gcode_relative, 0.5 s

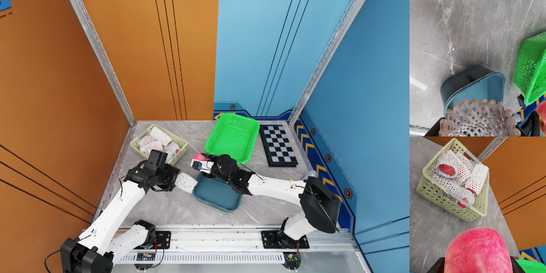R 300 67 195, 66 67 -33, 66 -32 68, 55. L 223 176 164, 39 -42 -82, 74 -40 55, 55. Camera -135 50 879, 65 0 -76, 0 -100 0

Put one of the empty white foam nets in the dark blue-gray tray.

T1 G91 G1 X53.1 Y-41.4 Z-6.2 A3.6 B7.4 C-10.1 S14.5
T2 G91 G1 X-5.4 Y-69.7 Z1.5 A8.2 B10.6 C-2.7 S14.6
